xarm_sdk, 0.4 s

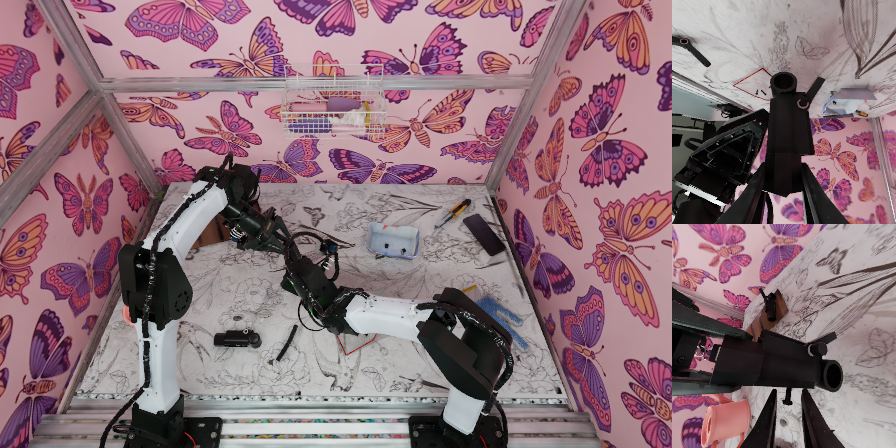R 337 56 137, 76 43 -48, -5 -70 -71, 20. L 372 70 183, -21 -72 -66, 97 -25 -4, 30. Camera -116 -51 884, 62 0 -78, 0 -100 -1
right.set_servo_cartesian([337.3, 56.0, 137.2, -124.1, -30.6, -41.3])
right.set_gripper_position(188)
left.set_servo_cartesian([372.4, 70.2, 183.4, -176.8, 48.7, 78.0])
left.set_gripper_position(280)

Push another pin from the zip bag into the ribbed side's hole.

right.set_servo_cartesian([334.0, 64.5, 134.9, -124.1, -30.1, -39.3])
right.set_gripper_position(190)
left.set_servo_cartesian([399.9, 65.7, 190.2, -190.5, 48.1, 67.7])
left.set_gripper_position(0)
